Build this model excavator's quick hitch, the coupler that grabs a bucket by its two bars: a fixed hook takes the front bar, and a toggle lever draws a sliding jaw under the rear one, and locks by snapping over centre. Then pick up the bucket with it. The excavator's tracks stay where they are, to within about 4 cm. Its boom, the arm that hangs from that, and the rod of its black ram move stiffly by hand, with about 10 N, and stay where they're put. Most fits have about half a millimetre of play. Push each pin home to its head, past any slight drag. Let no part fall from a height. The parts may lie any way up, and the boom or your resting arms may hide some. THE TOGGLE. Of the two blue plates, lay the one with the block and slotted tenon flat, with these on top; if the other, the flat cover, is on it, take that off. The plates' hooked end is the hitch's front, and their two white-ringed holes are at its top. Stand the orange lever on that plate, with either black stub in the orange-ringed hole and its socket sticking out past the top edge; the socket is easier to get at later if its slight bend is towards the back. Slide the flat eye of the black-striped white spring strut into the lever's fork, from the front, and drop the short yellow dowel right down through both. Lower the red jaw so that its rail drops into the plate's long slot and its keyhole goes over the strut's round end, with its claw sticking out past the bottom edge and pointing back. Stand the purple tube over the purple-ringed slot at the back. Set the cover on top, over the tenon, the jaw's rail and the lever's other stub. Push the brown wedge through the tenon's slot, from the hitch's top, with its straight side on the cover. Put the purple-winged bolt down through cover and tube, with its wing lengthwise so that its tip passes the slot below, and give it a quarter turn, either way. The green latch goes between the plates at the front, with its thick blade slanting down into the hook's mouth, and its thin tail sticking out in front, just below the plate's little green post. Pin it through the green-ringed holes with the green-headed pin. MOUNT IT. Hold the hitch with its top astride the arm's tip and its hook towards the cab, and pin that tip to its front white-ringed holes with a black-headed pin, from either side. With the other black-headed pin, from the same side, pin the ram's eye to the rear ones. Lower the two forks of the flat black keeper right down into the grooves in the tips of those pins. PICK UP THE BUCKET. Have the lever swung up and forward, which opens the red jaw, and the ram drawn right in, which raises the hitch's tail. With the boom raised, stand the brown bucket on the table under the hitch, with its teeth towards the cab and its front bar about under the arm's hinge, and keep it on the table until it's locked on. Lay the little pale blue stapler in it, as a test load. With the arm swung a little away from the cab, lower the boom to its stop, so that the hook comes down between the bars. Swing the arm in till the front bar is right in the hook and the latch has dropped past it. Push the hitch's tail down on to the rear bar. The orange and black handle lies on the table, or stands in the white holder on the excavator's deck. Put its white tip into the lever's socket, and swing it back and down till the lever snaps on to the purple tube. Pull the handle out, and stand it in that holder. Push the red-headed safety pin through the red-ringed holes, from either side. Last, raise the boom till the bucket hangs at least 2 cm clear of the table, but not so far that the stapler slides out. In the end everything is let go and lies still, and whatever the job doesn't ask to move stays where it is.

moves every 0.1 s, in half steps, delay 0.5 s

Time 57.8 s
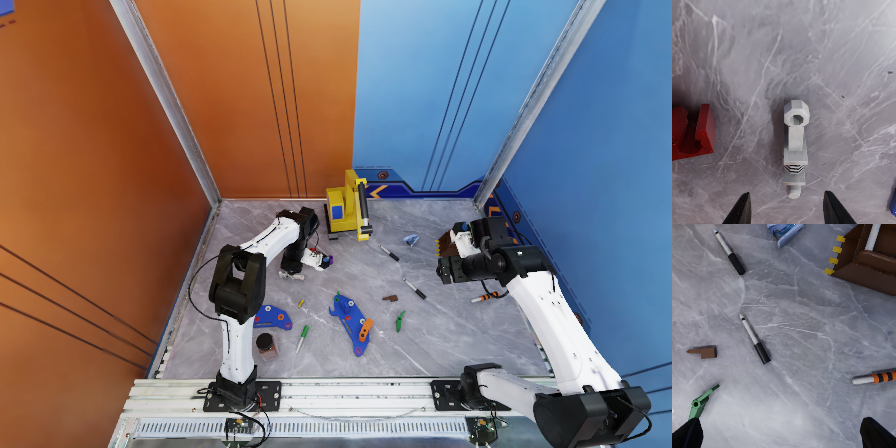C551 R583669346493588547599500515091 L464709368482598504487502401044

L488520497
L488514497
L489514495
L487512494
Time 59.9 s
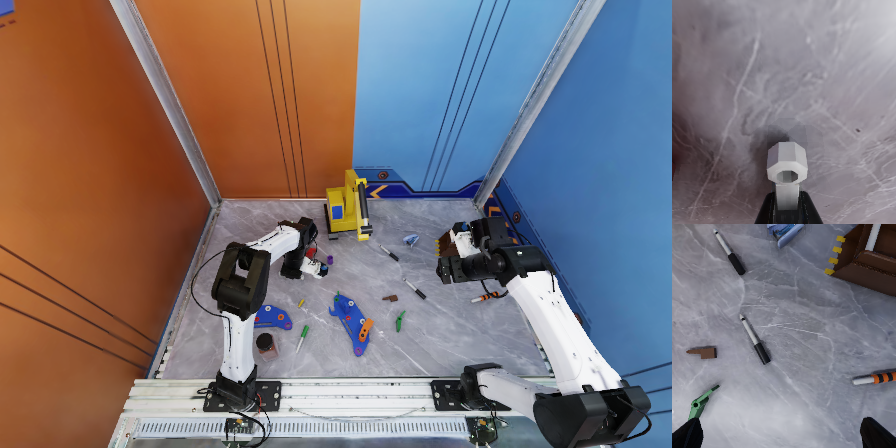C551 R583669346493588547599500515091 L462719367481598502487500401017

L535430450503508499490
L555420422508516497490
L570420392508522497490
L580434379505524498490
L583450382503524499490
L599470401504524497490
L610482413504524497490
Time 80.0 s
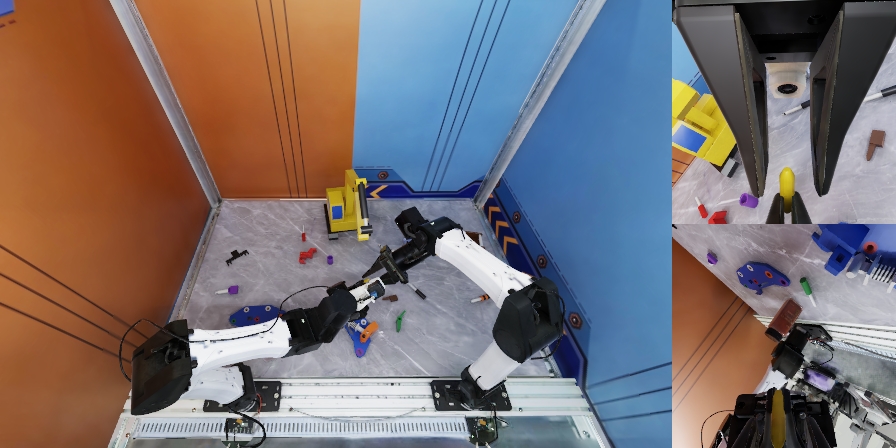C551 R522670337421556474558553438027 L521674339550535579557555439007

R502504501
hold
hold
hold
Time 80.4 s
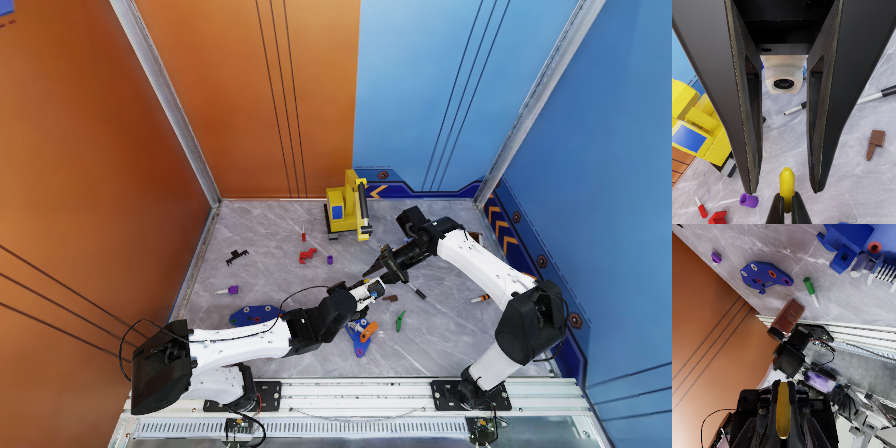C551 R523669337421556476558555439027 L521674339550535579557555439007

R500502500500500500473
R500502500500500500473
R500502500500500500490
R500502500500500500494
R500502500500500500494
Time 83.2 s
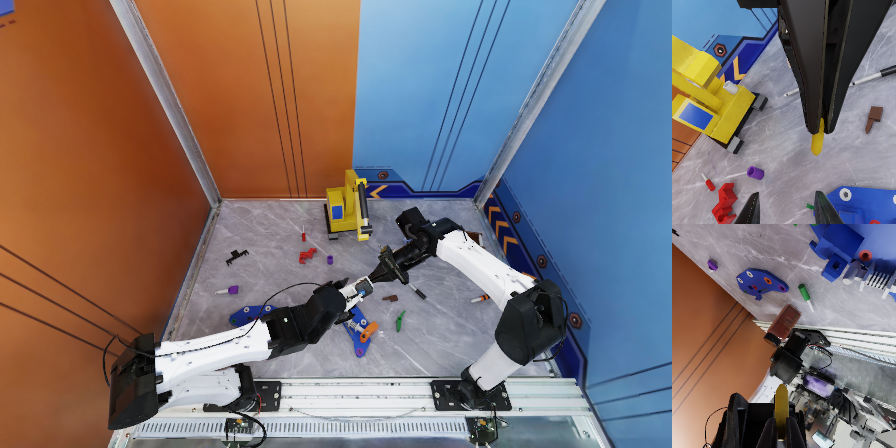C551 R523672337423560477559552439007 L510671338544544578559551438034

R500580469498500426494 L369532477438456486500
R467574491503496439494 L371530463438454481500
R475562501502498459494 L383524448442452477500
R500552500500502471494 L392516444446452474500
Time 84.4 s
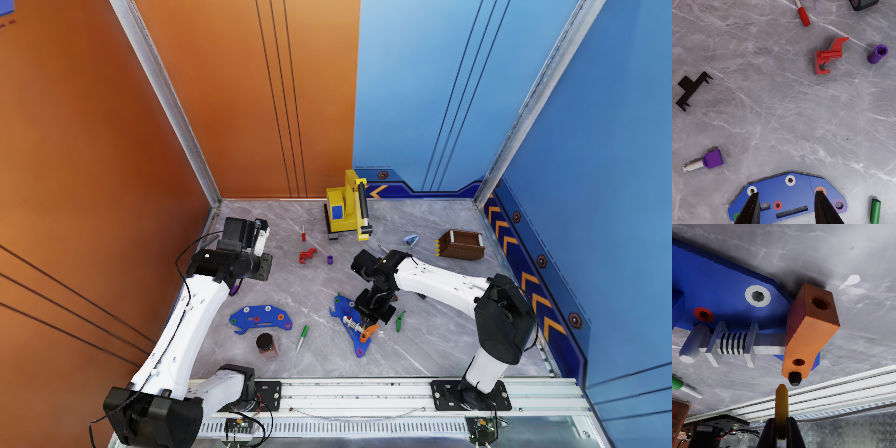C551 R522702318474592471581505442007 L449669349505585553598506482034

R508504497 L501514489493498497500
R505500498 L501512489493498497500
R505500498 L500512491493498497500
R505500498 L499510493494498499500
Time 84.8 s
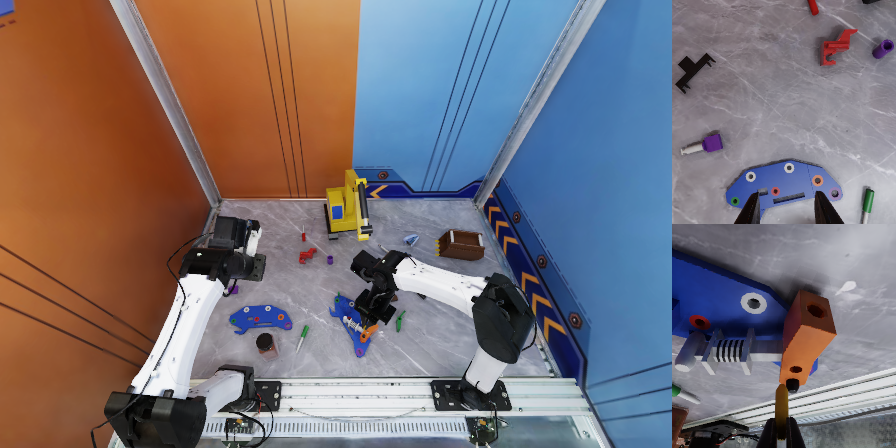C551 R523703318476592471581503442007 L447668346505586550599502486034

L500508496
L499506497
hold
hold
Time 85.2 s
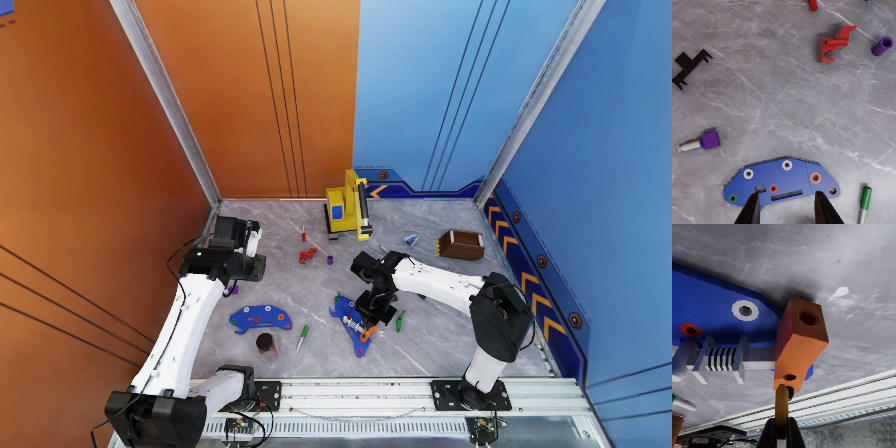C551 R524704317477593470581501441007 L447669346506587549599501486034

hold
hold
hold
hold
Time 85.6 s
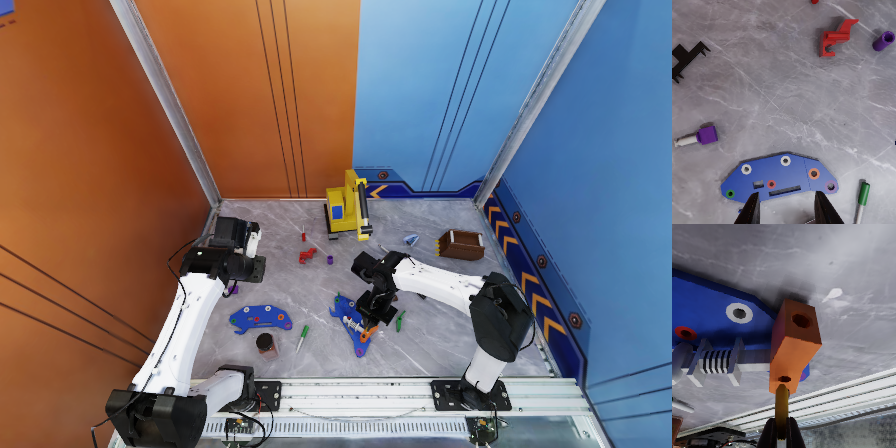C551 R525705317478593469581500441007 L447670345506588547599500487034

hold
hold
R501498498
R502498496498500499494
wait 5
R497498501
R497498501
R497498501
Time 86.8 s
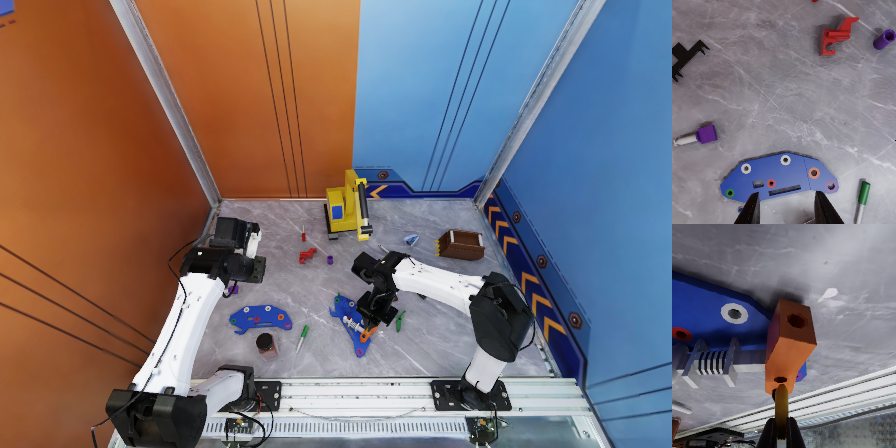C551 R525705317479593469581499441007 L447670345506588546599500487034

R497498501
R497498501
R497498501
R497498501
R497498501
R495498502
R495498502502498501494
R495498502
R495500502
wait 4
R500504500
R500506500
R501508498499500497494
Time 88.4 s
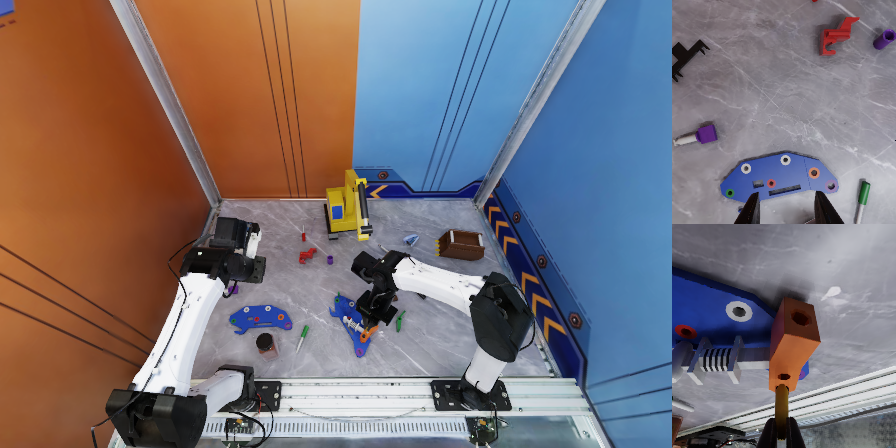C551 R525704317478593469581499441007 L447670345506588546599500487034

R503510499
R503512499
R501510498497500496494
R504512497
R504512497
R501508498
R501506498
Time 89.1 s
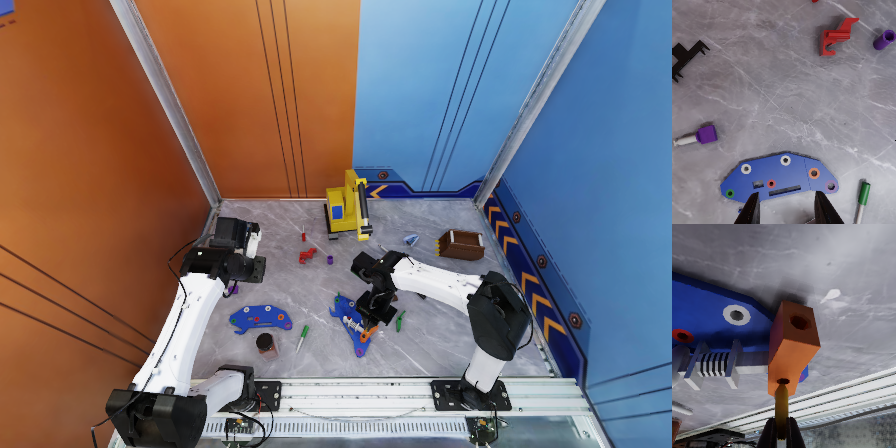C551 R525705317479593468580498441007 L447670345506588547599500487034

R501506498
R501506498
R501506498
R501506498
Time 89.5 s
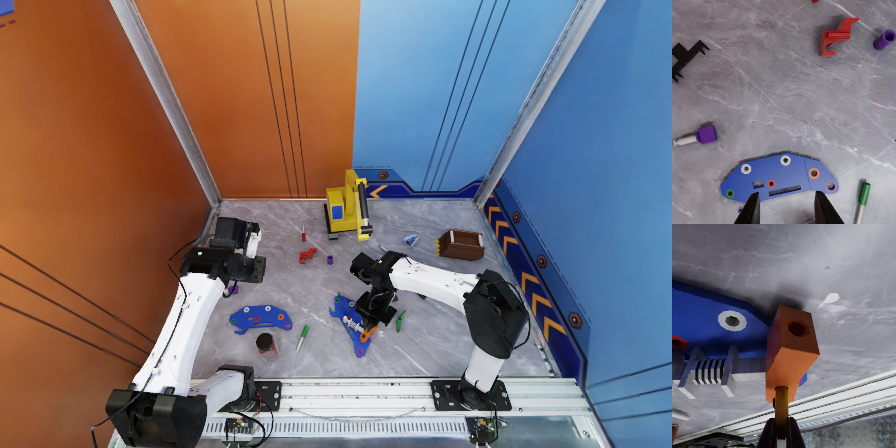C551 R525706317480592468580497441007 L447670345506588547599500487034

R504506497
R504504497
R504504497
hold
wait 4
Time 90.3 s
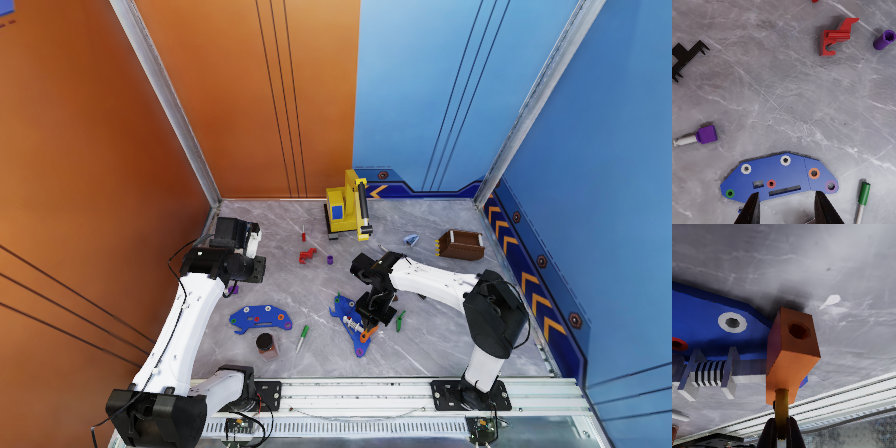C551 R525707317480592468580497441007 L447670345506588547599500487034

R500498500500500504494
R497498501502500510494
R496500503503500508494
R493496505503500508494
R494498504503500508494
R493500505503500508494
R494502504503500508494
R495504502501500507494
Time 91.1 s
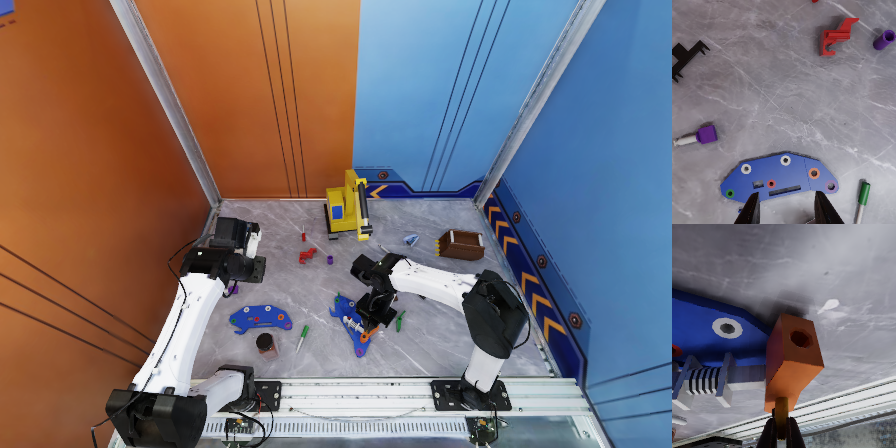C551 R525708317480592468580497441007 L447670345506588547599500487034

R495504502502500505494
R494504504
R494504504
R496504505
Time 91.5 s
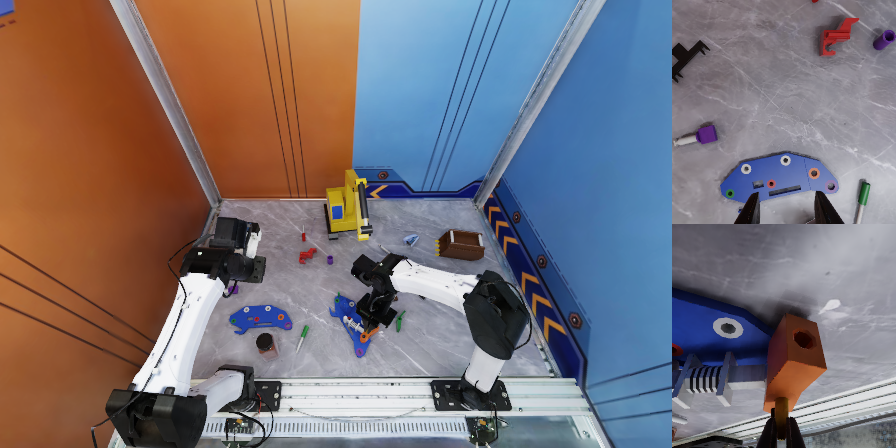C551 R525708317479592468580498441007 L447670345506588547599500487034

R496504505
R496504503
R496504503
R496504503
R497504501
R497504501
R497504501
R497504501
R497504501
R497504501
R496504503
R499500502
R500496500
R497494501
R495490502503498504494
R495490502505498504494
R494490504504500506494
R494490504
R494490504
R494490504
R494490504
R494490504
R495490502
R496492503
R498492499
R501494498
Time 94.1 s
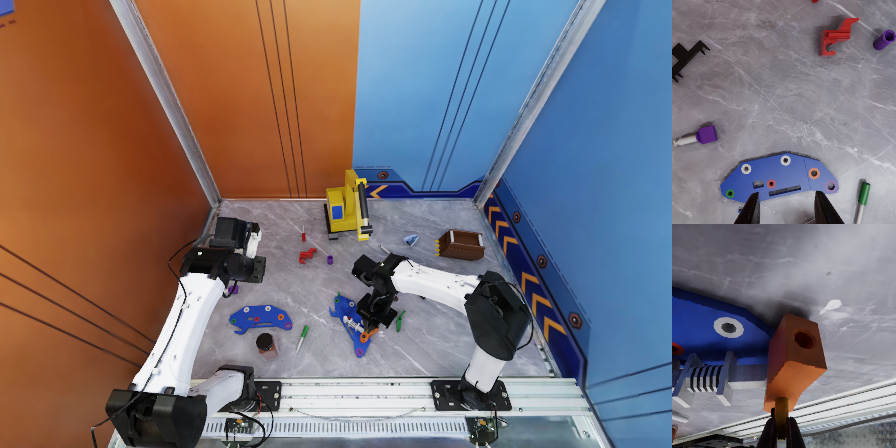C551 R525708317478592468580499441007 L447670345506588547599500487034

R501496498
hold
hold
hold
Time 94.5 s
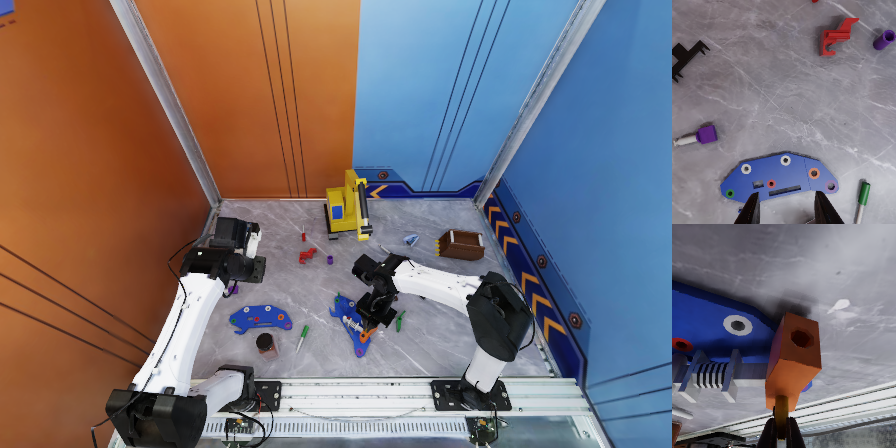C551 R524707317476592470580501441007 L447670345506588547599500487034

hold
hold
hold
hold
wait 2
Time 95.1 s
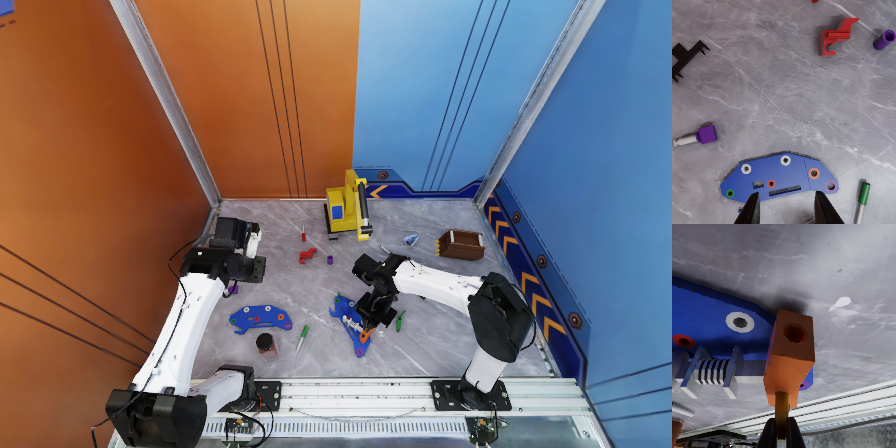C551 R524707317476592470580502441007 L447670345506588547599500487034

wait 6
R495502502
R492504503
R492506503
R492510503
R494512504
R495514502499500497494
R495514502
R495514502
R495514502
R495514502
R495512502
R495508502
R496506505
R498506504
R498504504
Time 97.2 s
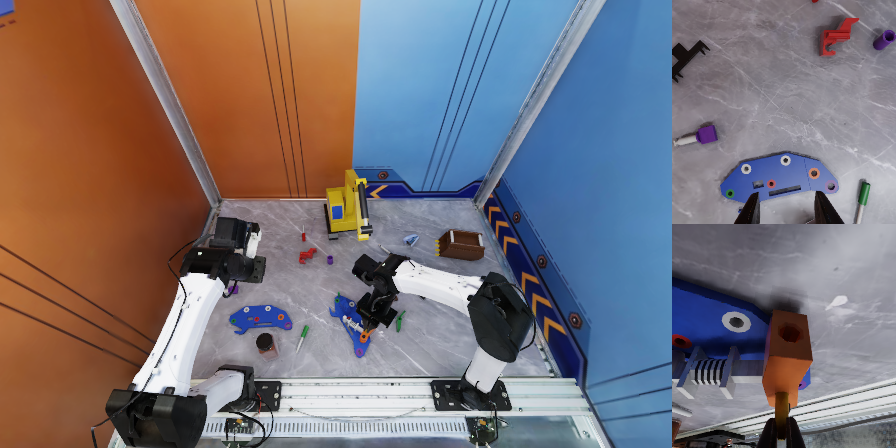C551 R524707317476592469581501441007 L447670345506588547599500487034

R498504504
R498504504
R498504504
R499504502
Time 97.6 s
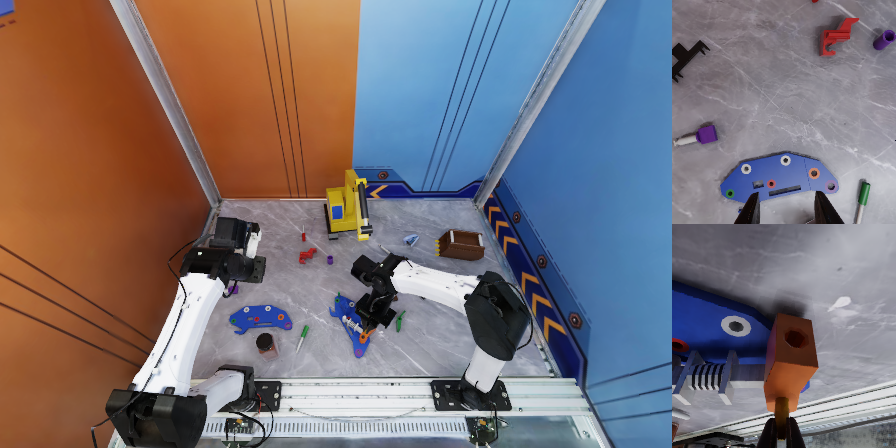C551 R524708317477592469581500441007 L447670345506588547599500487034

R499504502
R502504501
R502504501
R502504501
R502504501
R500504500
R502504501
hold
R501500498
R501498498
R499494497
R496490498
R496492498
R498492499
R500492500
R500492500
R500492500
R500492500
R499492502
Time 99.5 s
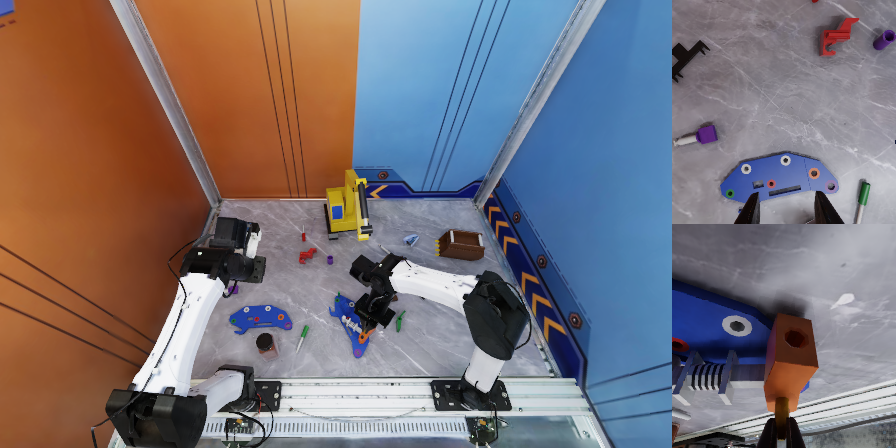C551 R523708317477592468581500441007 L447670345506588547599500487034

R500492500
R502492501
R502494501
R503494499
R503494499
R505496498
R505496498
R504496497
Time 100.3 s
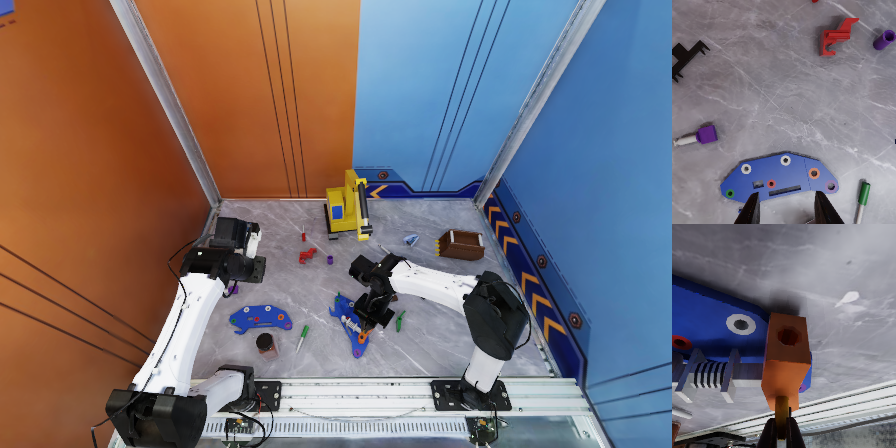C551 R523708317477592469581500441007 L447670345506588547599500487034

R503496499
R503496499
R503496499
R502496501
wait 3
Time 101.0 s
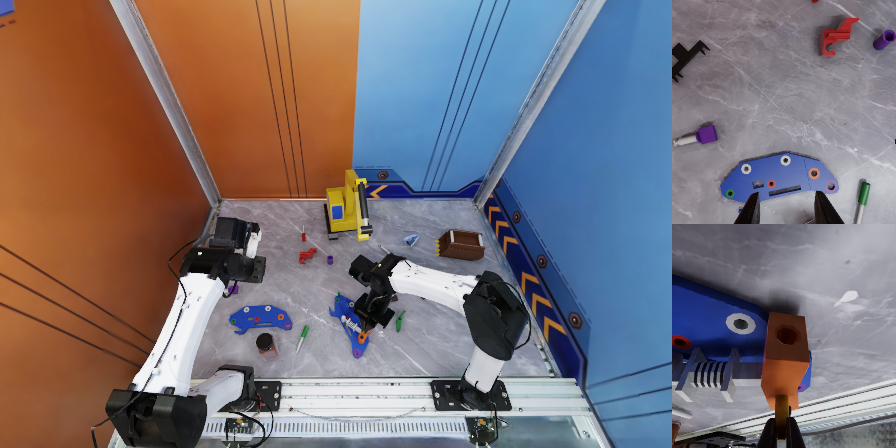C551 R523707317477592469581500441007 L447670345506588547599500487034

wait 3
R496500500501500503494
R494500499503500504494
R494500499
R495502502
R496504500
R496506500
R496506500
R498506499
R501506498
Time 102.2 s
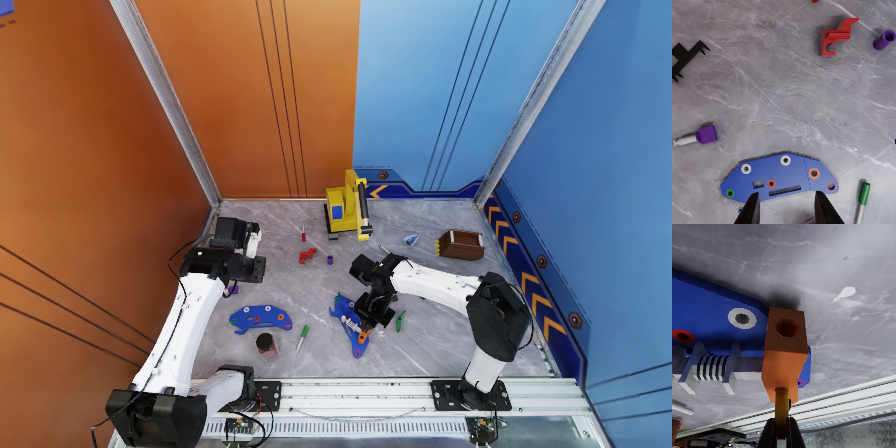C551 R523706317477592470581501441007 L447670345506588547599500487034

R501506498
R501506498
hold
hold
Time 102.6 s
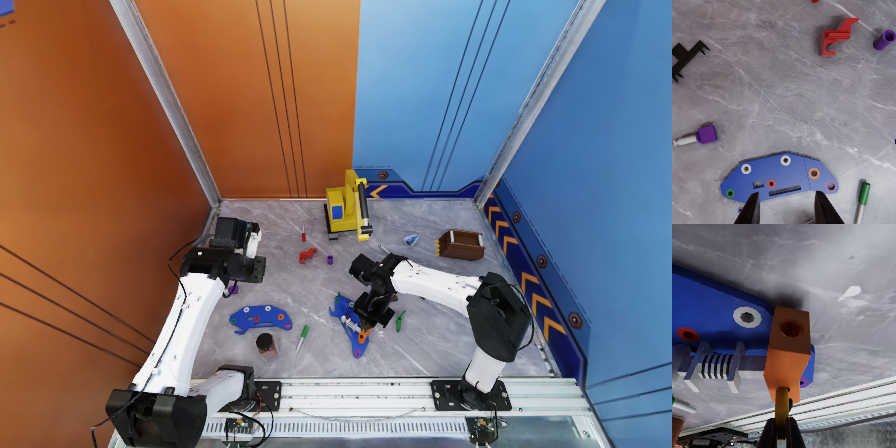C551 R522706317476592470581502441007 L447670345506588547599500487034

hold
hold
R501504498
R502506496498498499494
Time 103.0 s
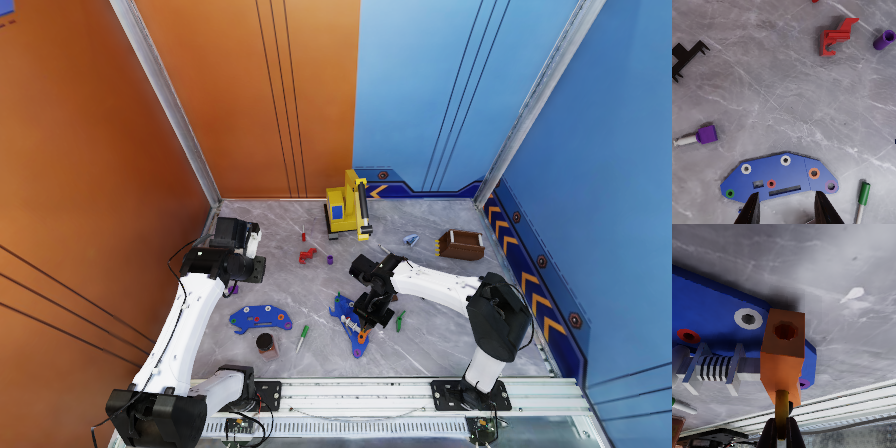C551 R522707317476592471581502441007 L447670345506588547599500487034

R502508496497498496494
R502508496
R502510496
R504512497495500496494
R504512497495500496494
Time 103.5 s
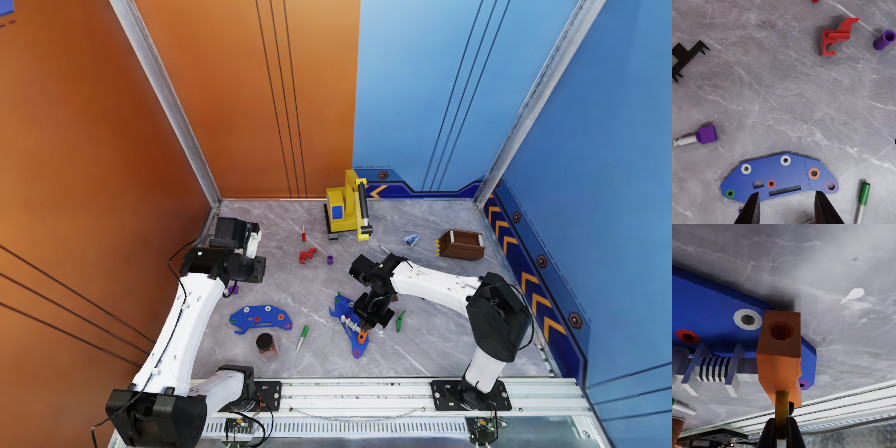C551 R522707317476592471581502441007 L447670345506588547599500487034

R504512497495500496494
R504512497495500496494
R504512497495500496494
R504510497
R502502496
R504498497
R505498498
R504498500
R504498502
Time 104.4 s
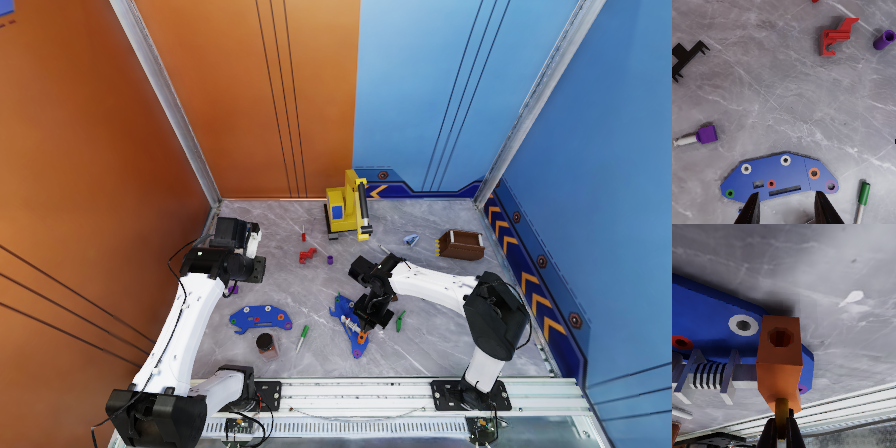C551 R522708316477592469581501441007 L447670345506588547599500487034

R504498502
R501498503
R499498502
R497498501
R496496500
R496494500
R496494500
R496494498
R497494496
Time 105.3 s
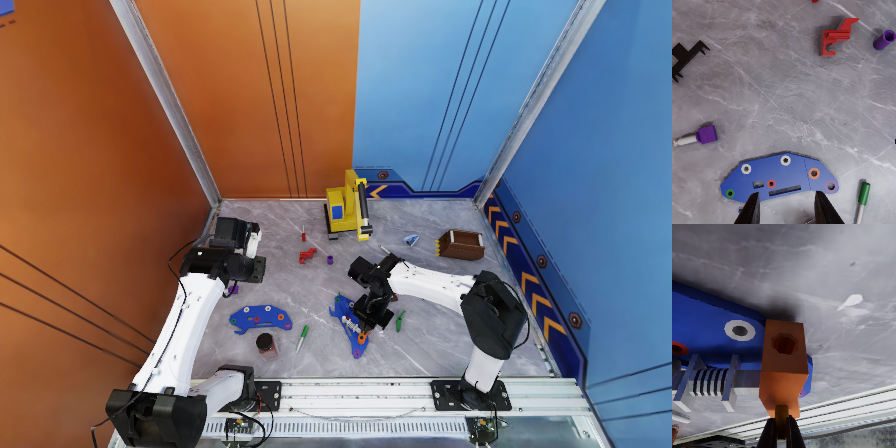C551 R523709316478592469581500441007 L447670345506588547599500487034

R497494496
R500494496
R504494497
R503494499
R504494500
R504494502
R505494504
R499494502
R496494498
R496494498
R497494501
R497494501
R497494501
R497494501
R497494501
R497494501
R497494501
R497494501
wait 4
R499500502501502503528
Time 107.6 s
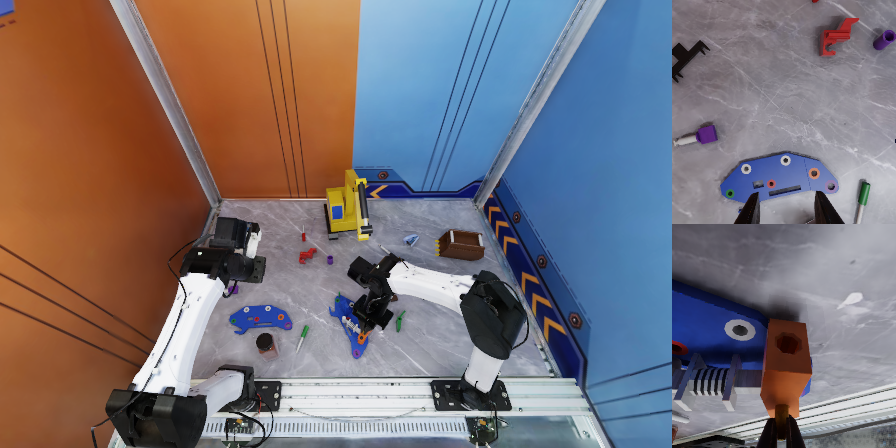C551 R522709316478592468581499441007 L447670345506588547599500487034

R499500502501502503528
R500500500501502503520
hold
hold
hold
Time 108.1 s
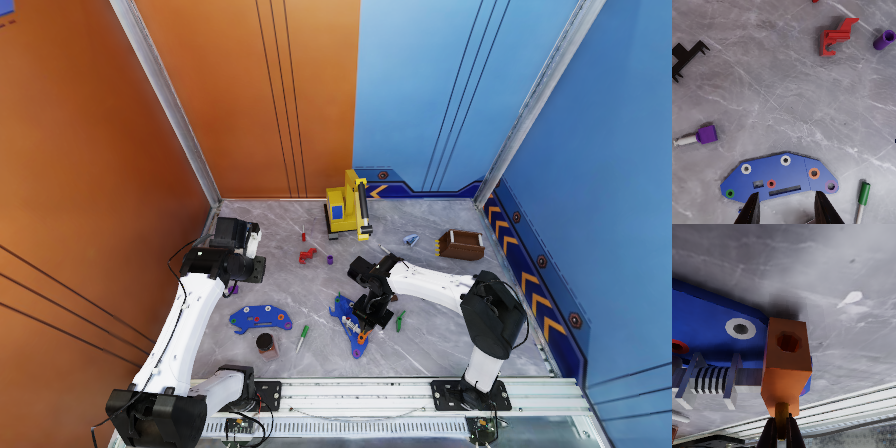C551 R522709316478592468581499441007 L447670345506588547599500487034

R512490494497498496500
R522480491495496493500
R516460503497498496500
R507440519504500502500
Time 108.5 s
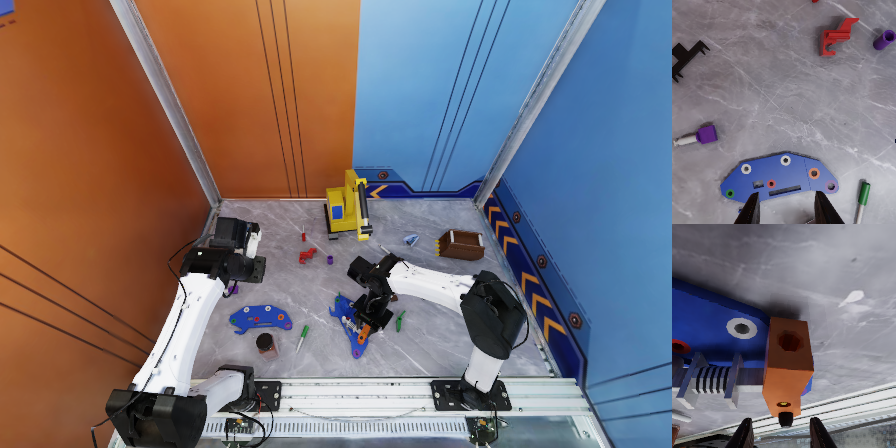C551 R522709316478592469581499441033 L447670345506588547599500487034

R500446522506500505500
R504464515
R510486503
R508494502
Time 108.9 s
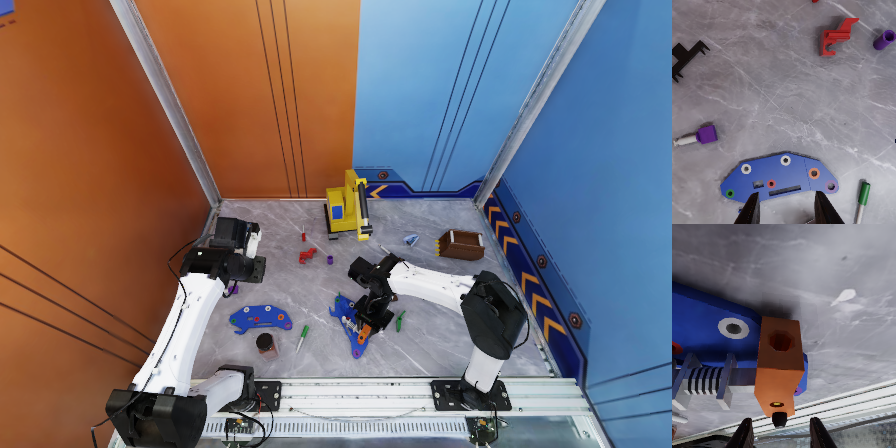C551 R523708315479592467581497441033 L447670345506588547599500487034

R505494503
R505494504
R504494506
R502496505
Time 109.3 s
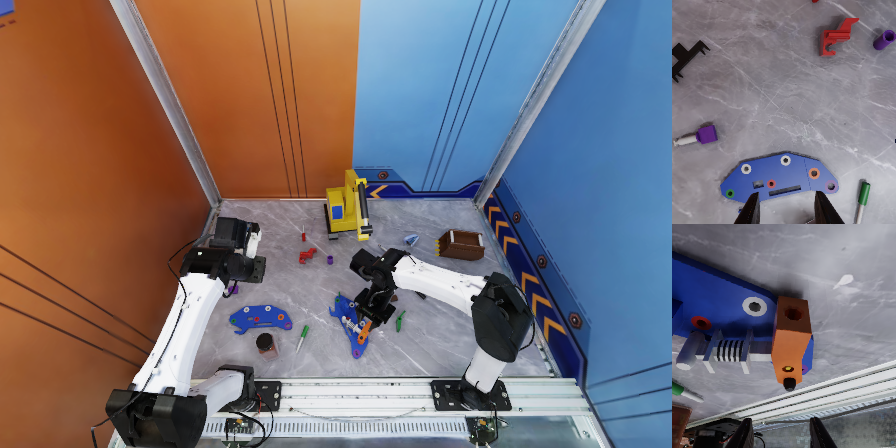C551 R523702318476592470580501440033 L447670345506588547599500487034

hold
hold
hold
hold
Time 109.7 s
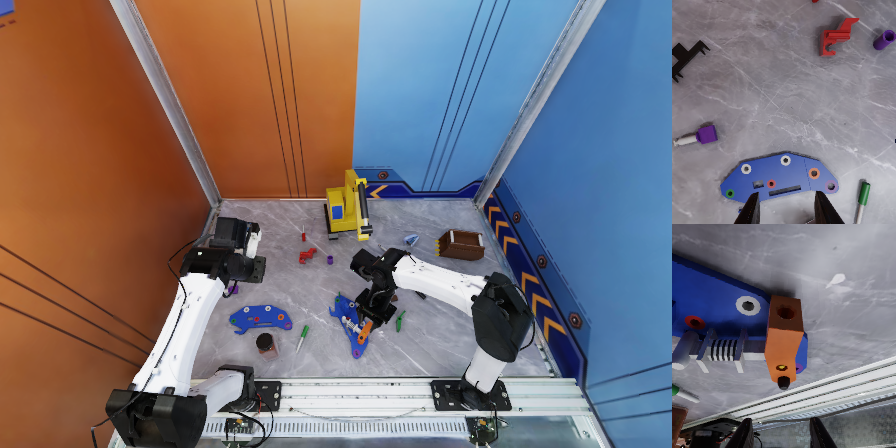C551 R523702317477592469580500440033 L447670345506588547599500487034

R522502509511490496500 L505500507499492493500
R544502515520478494500 L509500513499484484500
R592494517536466490500 L518506531494470471500
R628486515545456486500 L526512548490458460500
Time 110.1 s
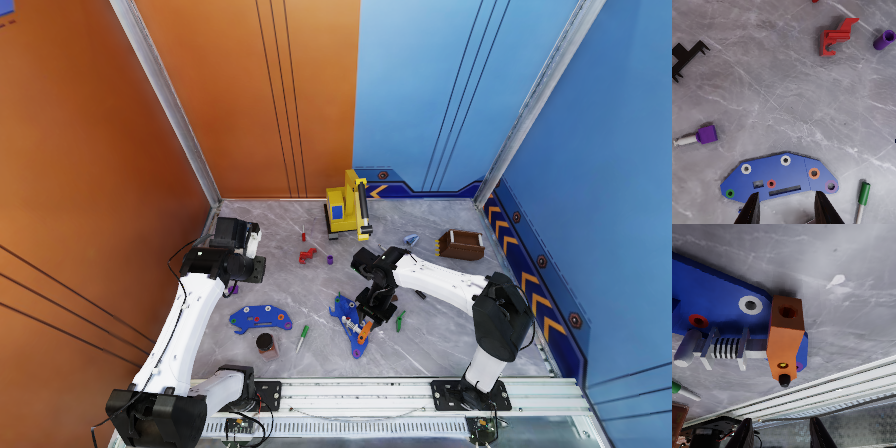C551 R524701318477592469581500441033 L447670345506588547599500487034

R654476516553448481500 L538518569485446448507
R657470524557442479500 L543518581484436441507
R647464535559438479500 L546524589481428438506
R638458546557436479500 L549530588478424436500
R619446562557438479500 L549538588473422436500
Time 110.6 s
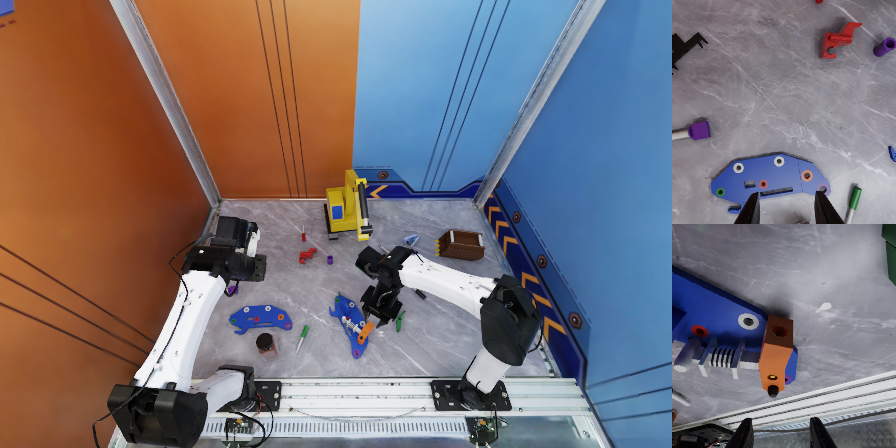C551 R530700320481595477586505449033 L448672346507589545600494496034

R605440573554440479500 L550542586469422436500
R589434583552444480500 L549548583465422439500
R578426593552448485500 L550554580462420440500
R568420595549456486500 L548560572460422445507
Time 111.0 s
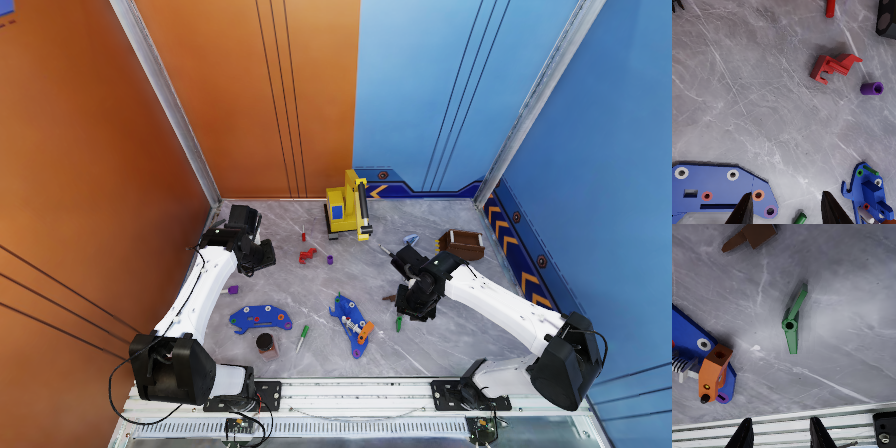C551 R553692323488599502596513473033 L453678358516591538592472529042

R565420591548466488500 L544564565458426449507
R546436571538476490500 L538558554461438457500
R529452554529484494500 L533552542466448464500
R507468537521488499500 L525536527475464473500
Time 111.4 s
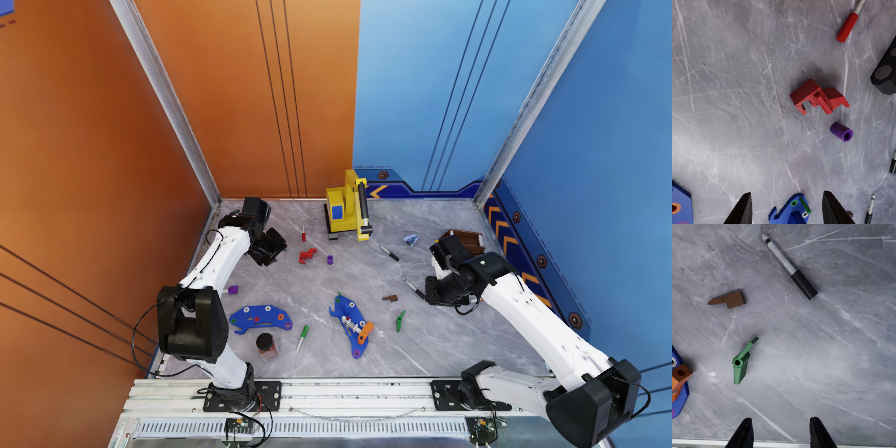C551 R571682332492597524600509498033 L459688370527592530564460565043

R497478530517492502500 L518522518483476481500
R491482527516494503500 L514510509489486486500
R491482527515496505500 L511502505492492489500
R491482527515498505500 L511502501493496492500
